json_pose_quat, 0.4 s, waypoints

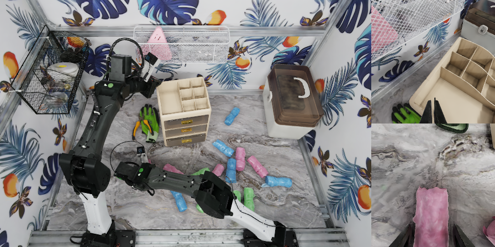R 280 186 28, 56 6 -83, 16 -99 4, 51. L 520 122 330, 61 -61 -51, -70 -71 2, 5. Camera -86 26 944, 56 -1 -83, -1 -100 1
{"right": {"position": [0.280, 0.186, 0.028], "rotation": [0.007, -0.952, -0.082, -0.295], "gripper": 0.051}, "left": {"position": [0.520, 0.122, 0.330], "rotation": [0.194, 0.807, -0.324, 0.453], "gripper": 0.005}}

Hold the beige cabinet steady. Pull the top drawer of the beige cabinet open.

{"right": {"position": [0.326, 0.072, 0.153], "rotation": [0.022, -0.879, -0.079, -0.469], "gripper": 0.082}, "left": {"rotation": [0.193, 0.807, -0.324, 0.454]}}
